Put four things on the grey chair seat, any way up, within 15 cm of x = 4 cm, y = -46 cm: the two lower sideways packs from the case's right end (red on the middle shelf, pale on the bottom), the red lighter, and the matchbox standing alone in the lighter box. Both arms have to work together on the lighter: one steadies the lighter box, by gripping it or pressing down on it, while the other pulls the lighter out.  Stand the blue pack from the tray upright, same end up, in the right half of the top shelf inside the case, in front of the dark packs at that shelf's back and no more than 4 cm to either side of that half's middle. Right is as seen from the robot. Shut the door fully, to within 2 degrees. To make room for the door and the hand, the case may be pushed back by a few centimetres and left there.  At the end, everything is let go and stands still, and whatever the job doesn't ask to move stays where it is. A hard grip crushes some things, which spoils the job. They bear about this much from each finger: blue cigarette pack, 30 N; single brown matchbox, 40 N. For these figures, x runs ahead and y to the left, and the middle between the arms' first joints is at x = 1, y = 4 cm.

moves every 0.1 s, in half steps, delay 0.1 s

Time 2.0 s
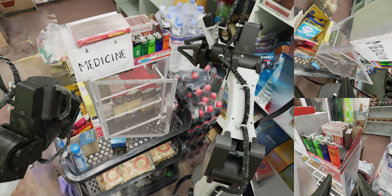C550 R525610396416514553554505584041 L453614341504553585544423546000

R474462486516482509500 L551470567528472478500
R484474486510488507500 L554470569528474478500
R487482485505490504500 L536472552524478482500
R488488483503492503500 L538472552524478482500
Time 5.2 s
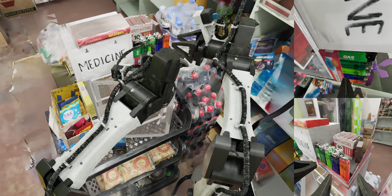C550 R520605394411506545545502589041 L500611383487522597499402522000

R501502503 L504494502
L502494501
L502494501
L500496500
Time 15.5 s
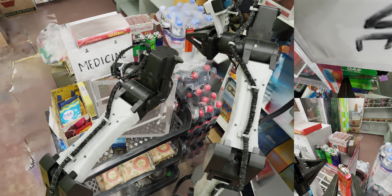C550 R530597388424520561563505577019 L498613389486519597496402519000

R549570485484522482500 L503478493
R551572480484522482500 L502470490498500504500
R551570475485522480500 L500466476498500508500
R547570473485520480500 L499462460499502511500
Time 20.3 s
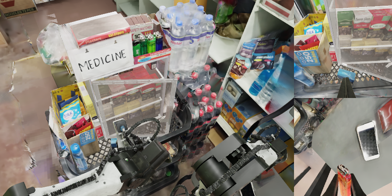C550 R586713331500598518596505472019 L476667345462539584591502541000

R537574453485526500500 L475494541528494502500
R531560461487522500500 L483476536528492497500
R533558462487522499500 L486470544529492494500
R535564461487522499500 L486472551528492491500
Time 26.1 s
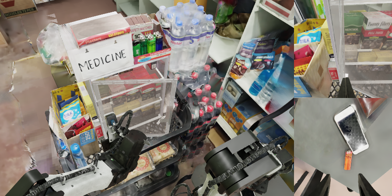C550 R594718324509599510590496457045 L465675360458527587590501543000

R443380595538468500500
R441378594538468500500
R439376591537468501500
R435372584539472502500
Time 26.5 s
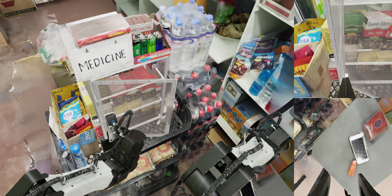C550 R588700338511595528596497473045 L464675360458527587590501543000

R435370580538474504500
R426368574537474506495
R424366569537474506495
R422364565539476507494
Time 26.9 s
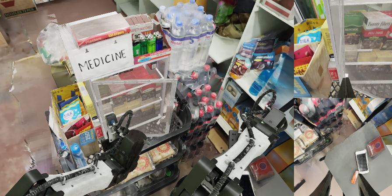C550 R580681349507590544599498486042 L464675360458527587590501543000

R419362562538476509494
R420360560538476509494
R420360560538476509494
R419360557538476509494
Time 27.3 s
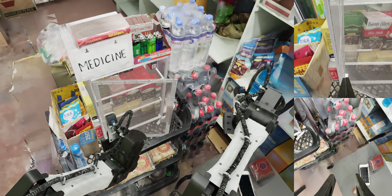C550 R571661358502581558600499498034 L464675360458527587590501543000

R417362556538476509494
R419366557537474510494
R421374561536472512500
R422388563535470516500
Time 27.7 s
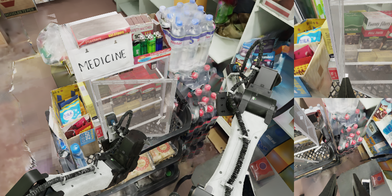C550 R560641367493570571599499510025 L465675360458527587590501543000

R421396563536468517500
R420400564540464518500
R419394571544460518500
R419392575549458518500
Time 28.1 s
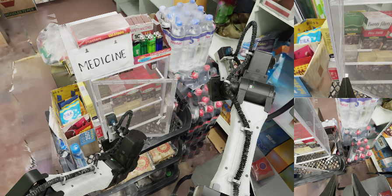C550 R550631374479561576597505524025 L465675360458527587590501543000

R416390578553454518500
R413390574555454519500
R412384572555452519500
R413380570557452520500
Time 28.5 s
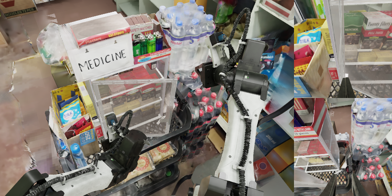C550 R540623385460547578591509541025 L465675360458527587590501543000

R412378567557452520500
R413388561553456518500
R414398557550458516500
R435414536542468510500
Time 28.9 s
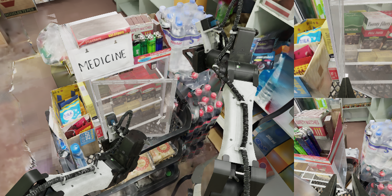C550 R529614396442530576581510558025 L465675360458527587590501543000

R442426531536474508500
R446436526532478506500
R442442526531480505500
R454450519526484505500
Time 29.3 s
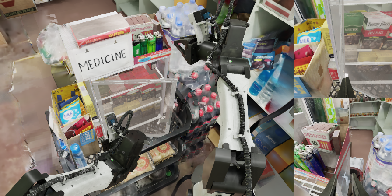C550 R523610402434521572575508566025 L465675360458527587590501543000

R461454517524486505500
R467456515522488504500
R464462516521488503500
R465464515519488502500
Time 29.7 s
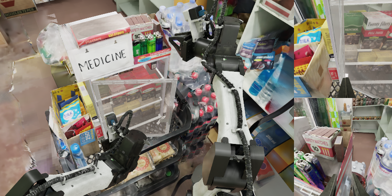C550 R519610405431517571572507569025 L465675360458527587590501543000

R468462512519490502500
R468460512520490500500
R468458512522490501500
R473458512522492501500
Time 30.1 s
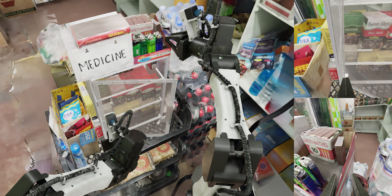C550 R516611407429517569570507571025 L465675360458527587590501543000

R479460508519492502500
R482460505519494502500
R483460503517494501500
R482458501517494501500
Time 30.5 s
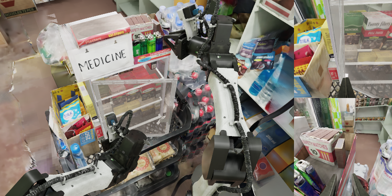C550 R515611408429516568570507571025 L465675360458527587590501543000

R482460501517494501500
R485466500517494501500
R491476500513496500500
R496486500507498499500
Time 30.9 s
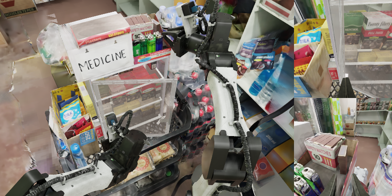C550 R514607408428512568569503573025 L465675360458527587590501543000

R496492498
R496498498
hold
R500504500
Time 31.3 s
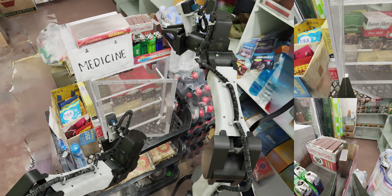C550 R513605408427510568568501573025 L465675360458527587590501543000

R500504500
R500504500
hold
hold
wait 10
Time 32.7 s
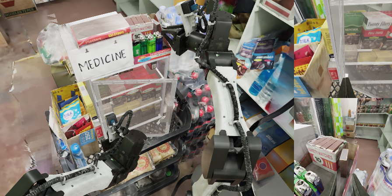C550 R513605408427511568568501573025 L465675360458527587590501543000

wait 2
R492500507
R484500515
R485500517
R488504521
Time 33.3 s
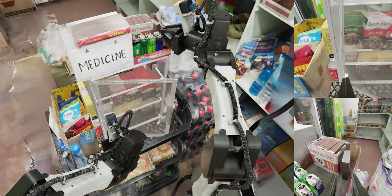C550 R511605408426511566567501575025 L465675360458527587590501543000

R494504522
R494502522
R498500519502506501500
R498500519502506501500
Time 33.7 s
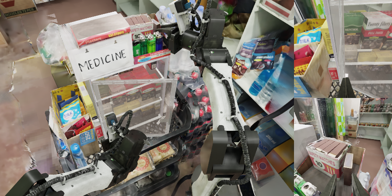C550 R508606410425511565565502576025 L465675360458527587590501543000

R497498521502506501500
R495498524502506501500
R497496521502506501500
R501496516501508503500
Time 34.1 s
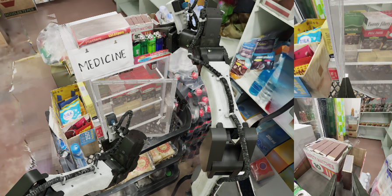C550 R507606412425512564565502576025 L465675360458527587590501543000

R506496511503508503500
R506496511504508502500
R507496510504506502500
R507496510501506503500
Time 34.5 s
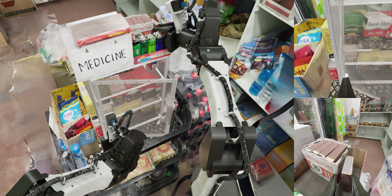C550 R506606412425512565566501575025 L465675360458527587590501543000

R507496510501506503500
R506498507
R504500506
R503502503
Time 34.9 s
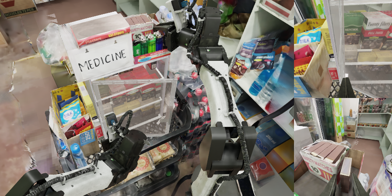C550 R507606413426511567567501574025 L465675360458527587590501543000

R501504503
R502506501
R500506500
R500508500
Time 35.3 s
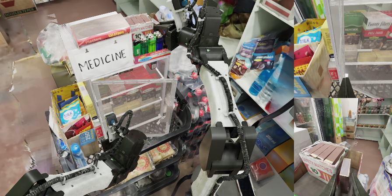C550 R507605413427510567568501574025 L465675360458527587590501543000

R500508500
R500506500
R500504500
hold
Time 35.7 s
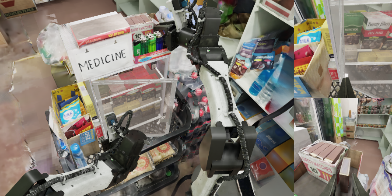C550 R507605414427510567568501574025 L465675360458527587590501543000

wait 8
R501502498500500500495
R501502498500500500495
R500502500500500500495
R500502500500500500495
R500502500500500500495
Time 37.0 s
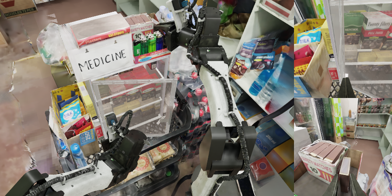C550 R507606414427510567568501574018 L465675360458527587590501543000

R500502500500500500495
R501502498500500500495
R500502500500500500495
R500500500500500500495
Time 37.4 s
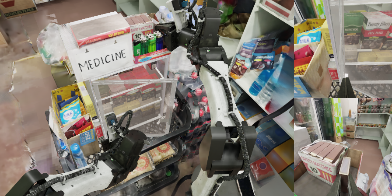C550 R507606414427511567568502573010 L465675360458527587590501543000

R501498498500500500495
R501498498500498500495
R501498498500500500495
R500498500500500500495
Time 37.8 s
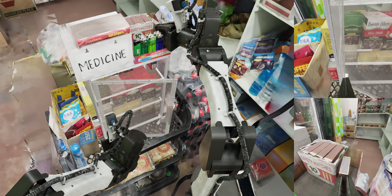C550 R507606414427511567568502573008 L465675360458527587590501543000

R498498499500500500507
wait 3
R501486498
R501476498
R502458496
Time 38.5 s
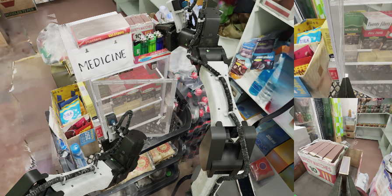C550 R507606414427511567568502573008 L465675360458527587590501543000

R503442495
R504432491
R505434489
R508442484
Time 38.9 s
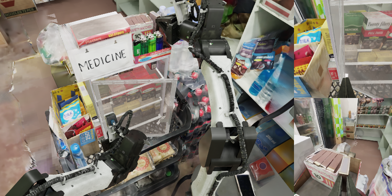C550 R507597413427510568568501573008 L465675360458527587590501543000

R511450481
R509472484
R507486490
R524496476
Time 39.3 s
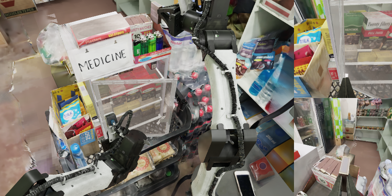C550 R508590410428510568569501573008 L465675360458527587590501543000

R546494457
R541488459
R543486440502496496500
R541482424503494493500
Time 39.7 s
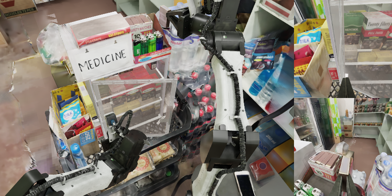C550 R515592410429513570571505571008 L465675360458527587590501543000

R545486422503496493500
R555498419501500489500
R551510422497500488500
R553522423493500486500
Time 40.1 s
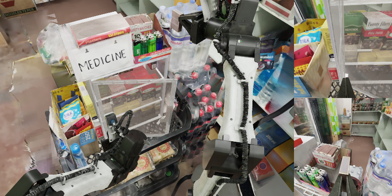C550 R525591401432516572573504568008 L465675360458527587590501543000

R535518439493498490500
R527532442490498489500
R522544442488500488500
R533556438486504487500
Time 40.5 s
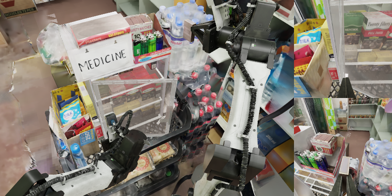C550 R534596395437524574576504564008 L465675360458527587590501543000

R520540447492502490500
R516544450492502490500
R518552456489504486500
R529568452485510484500
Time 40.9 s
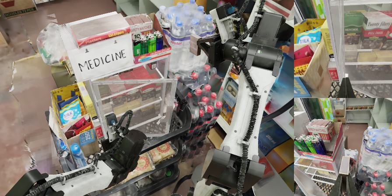C550 R538605389441532574579506561008 L465675360458527587590501543000

R525552461489508486500
R525554461489510486500
R527556460488510483500
R533570456483512484500
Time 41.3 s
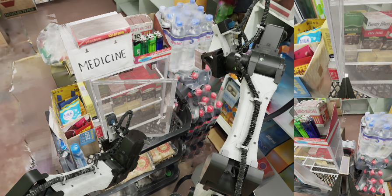C550 R543615385447542574583508555008 L465675360458527587590501543000

R526552463489510486500
R526554463487510485500
R526558462488510483500
R533568456484512482500
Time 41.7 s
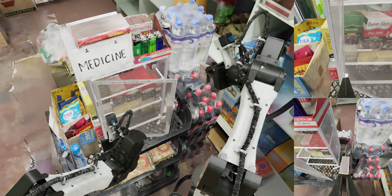C550 R548625381455552572587508549008 L465675360458527587590501543000

R526552463487510485500
R526552463487510485500
R528556462487510485500
R535570457485512484500
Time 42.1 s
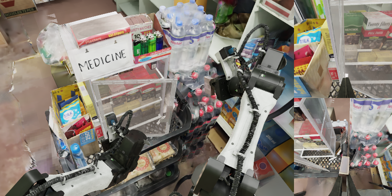C550 R553636377463561570590507542008 L465675360458527587590501543000

R527550464489510486500
R529550465489510486500
R532550464489510486500
R537562458486514487500
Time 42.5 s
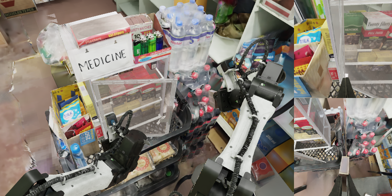C550 R558646371470569566594507535008 L465675360458527587590501543000

R530546468491510487500
R532544469492510488500
R537544468493510486500
R543556460489514486500
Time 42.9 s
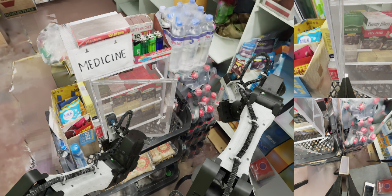C550 R563657365477576560596508527008 L465675360458527587590501543000

R533540471492510488500
R534540469492510488500
R539542467494510489500
R544554456490514489500
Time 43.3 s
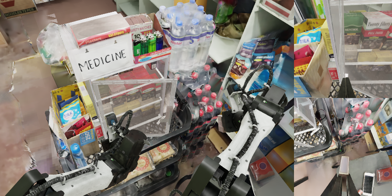C550 R568666360483582555598508518008 L465675360458527587590501543000

R535540468493510490500
R535538468494510489500
R537542467492510488500
R544554456490514489500
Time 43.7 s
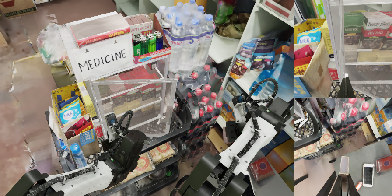C550 R573674354489586550599508509008 L465675360458527587590501543000

R535542468492510490500
R536542466491510491500
R538546465491512491500
R543560454485516493500
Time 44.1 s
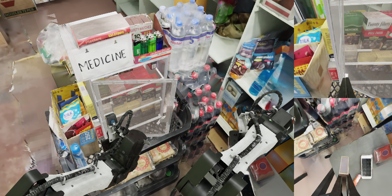C550 R579682347495589544600506500008 L465675360458527587590501543000

R534548465489512495500
R534548465488512497500
R536552459486514496500
R537564449484518497500
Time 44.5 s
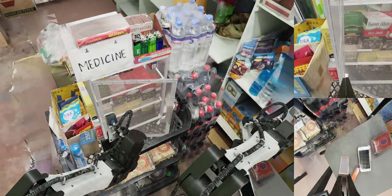C550 R584690341499592538599505490008 L465675360458527587590501543000

R536568442480520500500
R537566440482522501500
R536562442482522501500
R533562438482522501500
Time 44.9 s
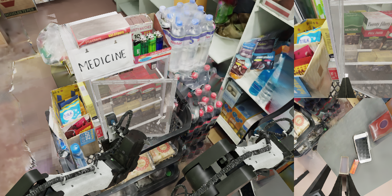C550 R588701332502596529597506476008 L465675360458527587590501543000

R529562436481524502500
R527558436481524502500
R524560434480526504500
R525560432480526504500
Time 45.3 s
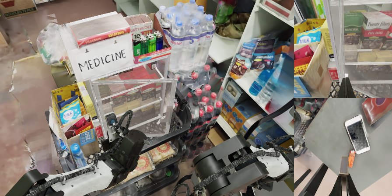C550 R593710322502598519593505463008 L465675360458527587590501543000

R522558433482528505500
R522560433482528505500
R520562432482530505500
R517556439482528505500
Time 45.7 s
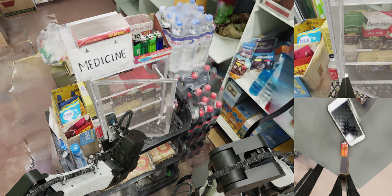C550 R597719312502599510587504450008 L465675360458527587590501543000

R513558447482526505500
R513556453485522504500
R509548462488518503500
R504544471492514503500
